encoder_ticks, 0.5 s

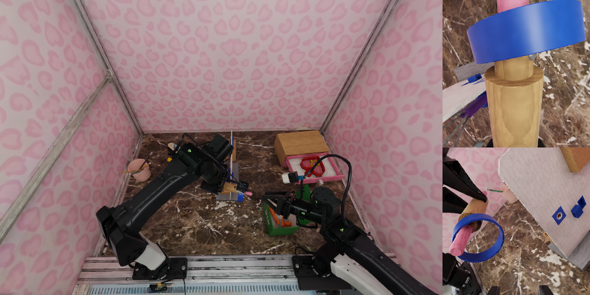R joints 31 34 24 -5 -29 29, 184 -98 232, 48 85 -23, 63 -51 -58, 30. L joints -45 88 96 -78 3 69, 226 65 255, 20 -27 -94, -88 38 -30, 27. Camera -114 59 873, 64 1 -77, -1 -100 -2
2406,2431,2326,1991,1723,2377,30,1535,3054,3140,1162,2077,2838,27

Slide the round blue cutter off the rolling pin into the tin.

2423,2435,2322,2040,1708,2379,30,1535,3054,3140,1162,2077,2838,17
